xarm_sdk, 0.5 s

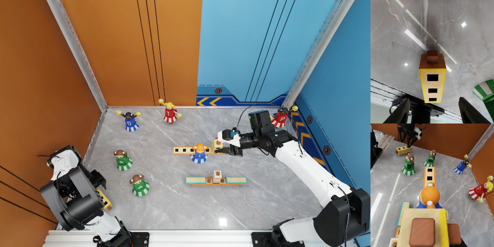R 295 -65 253, 16 86 -48, 96 -1 29, 43. L 169 434 74, -17 -20 -97, 74 -67 1, 64. Camera -122 63 883, 64 0 -77, 0 -100 0
right.set_servo_cartesian([294.6, -65.1, 253.0, 148.5, -55.8, 116.4])
right.set_gripper_position(390)
left.set_servo_cartesian([168.9, 434.1, 73.8, 179.6, 14.9, 48.0])
left.set_gripper_position(580)

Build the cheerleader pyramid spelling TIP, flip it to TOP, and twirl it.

right.set_servo_cartesian([294.9, -65.0, 253.2, 148.3, -55.8, 116.5])
right.set_gripper_position(0)
left.set_servo_cartesian([166.8, 433.1, 47.9, 179.9, 13.3, 48.0])
left.set_gripper_position(578)
